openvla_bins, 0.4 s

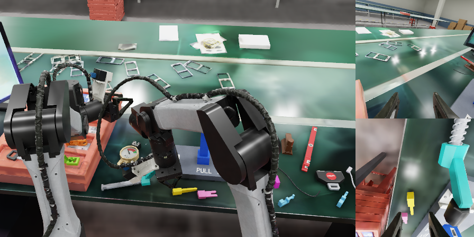R -19 166 844, 12 72 69, -20 -66 72, 37. L -163 -59 952, 70 -33 63, 71 29 -64, 48. Camera 730, 0 -76 -64

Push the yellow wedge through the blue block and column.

128 128 128 129 128 127 99 128 128 128 128 129 128 133
